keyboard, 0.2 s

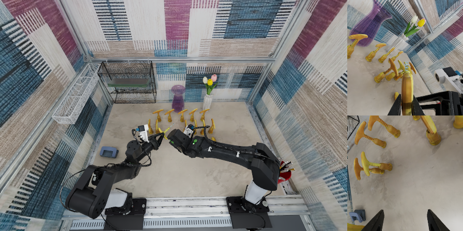R 10 734 411, -25 73 63, 78 54 -32, 54. L -70 691 426, 68 3 73, 52 -72 -46, 12. Camera 883, -1 78 63, 100 1 0

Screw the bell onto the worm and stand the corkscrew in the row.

R> d35 f32 w3 k4 q3 l12 L> d11 s7 k14 e1 l16 x12
